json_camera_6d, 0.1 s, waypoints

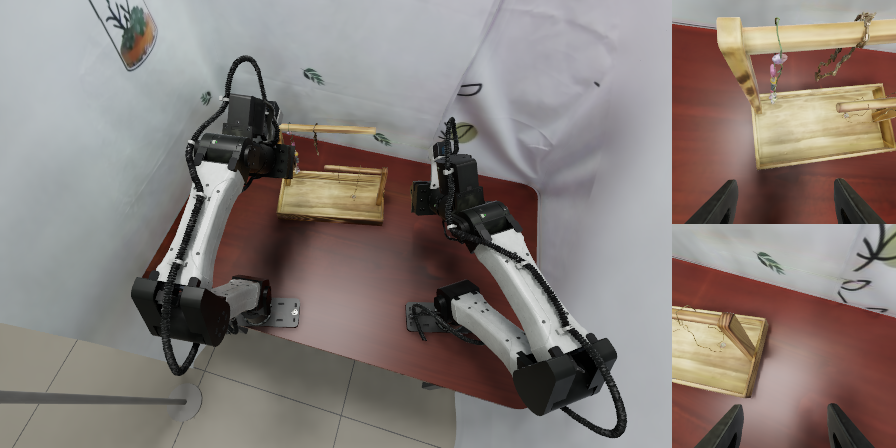R 203 -79 800, -12 -32 94, 99 -6 11, 55. L -127 -138 782, 21 -12 97, 97 12 -19, 63. Camera 862, -1 -46 -89
{"right": {"position": [0.203, -0.079, 0.800], "rotation": [-0.019, -0.944, -0.328, 0.992, -0.059, 0.111], "gripper": 0.055}, "left": {"position": [-0.127, -0.138, 0.782], "rotation": [0.097, -0.986, -0.139, 0.974, 0.122, -0.192], "gripper": 0.063}}

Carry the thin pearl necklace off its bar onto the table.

{"right": {"position": [0.172, -0.077, 0.818], "rotation": [0.056, -0.856, -0.513, 0.990, -0.019, 0.140], "gripper": 0.049}, "left": {"position": [-0.088, -0.140, 0.790], "rotation": [0.073, -0.964, -0.257, 0.949, 0.146, -0.279], "gripper": 0.058}}
